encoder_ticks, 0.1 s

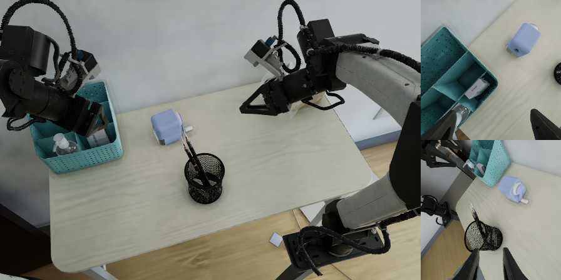R joints -1 82 60 -54 -57 -31, 278 -175 197, 16 84 -52, 66 -48 -57, 27. L joints -19 88 78 -54 12 19, 335 159 193, 33 -34 -88, -66 -75 4, 83. Camera -122 2 740, 52 -13 -84, -23 -97 0
2032,2983,2736,1436,1398,1700,27,1835,3048,2933,1430,2189,2269,83

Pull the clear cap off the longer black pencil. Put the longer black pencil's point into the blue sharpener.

2130,3159,2722,1551,1171,1542,24,1763,3179,2970,1540,2267,2388,82
